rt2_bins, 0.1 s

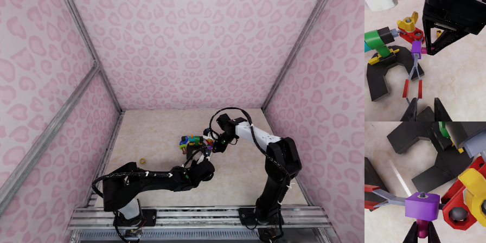R 317 -115 96, -4 35 -93, 83 -52 -23, 12. L 230 -50 118, 71 -41 -57, -50 -86 0, 22. Camera -133 67 872, 66 0 -75, -1 -100 -1

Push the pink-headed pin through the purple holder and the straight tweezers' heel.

0 126 129 127 127 132 126 255 128 128 128 128 128 128 194
